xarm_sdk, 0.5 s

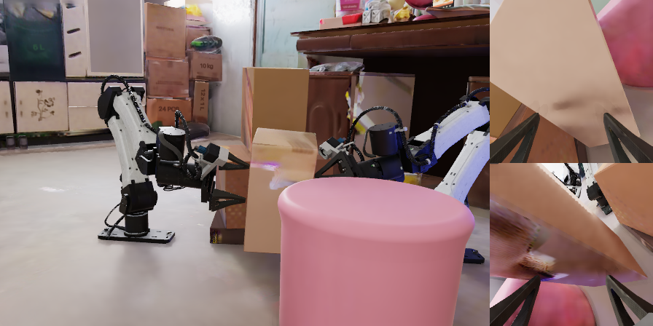R -122 -73 200, -25 94 -25, 71 0 -70, 94. L -122 99 203, 9 -99 -11, -74 1 -67, 90. Camera -1049 4 439, 98 10 -20, 10 -99 2
right.set_servo_cartesian([-122.0, -73.4, 200.4, -109.8, -41.6, 28.1])
right.set_gripper_position(847)
left.set_servo_cartesian([-122.2, 99.2, 202.6, -99.4, -47.2, -167.9])
left.set_gripper_position(810)

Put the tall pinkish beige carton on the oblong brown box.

right.set_servo_cartesian([-110.5, -65.1, 356.8, -93.9, -43.2, 6.3])
right.set_gripper_position(843)
left.set_servo_cartesian([-110.2, 102.7, 358.8, -85.1, -48.7, -184.1])
left.set_gripper_position(813)
